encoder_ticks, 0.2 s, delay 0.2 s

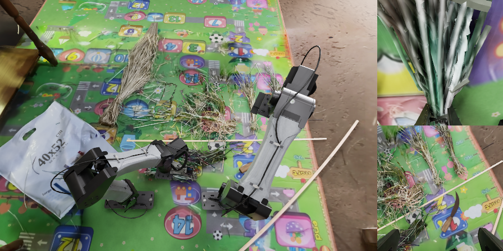R joints -28 75 101 -85 -1 0, 240 -323 339, 46 -23 -86, -45 -89 -1, 92. L joints -52 80 36 -47 0 44, 117 54 22, -1 2 -100, -100 9 1, 19. Camera -117 -45 915, 47 0 -88, 1 -100 0
1733,2900,3196,1080,2040,2043,92,1462,2958,2459,1509,2046,2550,19

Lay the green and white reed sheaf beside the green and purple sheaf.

1733,2900,3196,1080,2040,2043,92,1451,2958,2454,1514,2047,2537,0
